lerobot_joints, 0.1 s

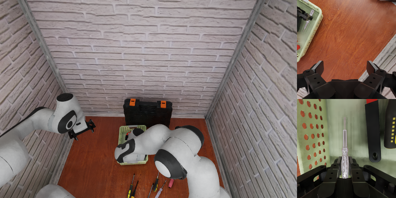R joints -6 23 10 -135 36 166 -37, 362 93 44, -2 28 -96, 6 -96 -28, 13. L joints 34 -37 28 -147 18 113 88, 370 326 314, 0 0 -100, -57 82 0, 85. Camera -121 -52 1157, 69 0 -73, 2 -100 1
{"right_j1.pos": -5.8, "right_j2.pos": 22.7, "right_j3.pos": 10.0, "right_j4.pos": -135.4, "right_j5.pos": 36.4, "right_j6.pos": 166.2, "right_j7.pos": -36.7, "right_grip.pos": 15, "left_j1.pos": 33.5, "left_j2.pos": -37.1, "left_j3.pos": 28.5, "left_j4.pos": -147.4, "left_j5.pos": 18.4, "left_j6.pos": 112.8, "left_j7.pos": 87.5, "left_grip.pos": 100}

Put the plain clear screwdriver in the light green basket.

{"right_j1.pos": -7.5, "right_j2.pos": 25.0, "right_j3.pos": 11.7, "right_j4.pos": -133.8, "right_j5.pos": 38.7, "right_j6.pos": 167.5, "right_j7.pos": -39.6, "right_grip.pos": 1, "left_j1.pos": 33.5, "left_j2.pos": -37.1, "left_j3.pos": 28.5, "left_j4.pos": -147.4, "left_j5.pos": 18.4, "left_j6.pos": 112.8, "left_j7.pos": 87.5, "left_grip.pos": 100}
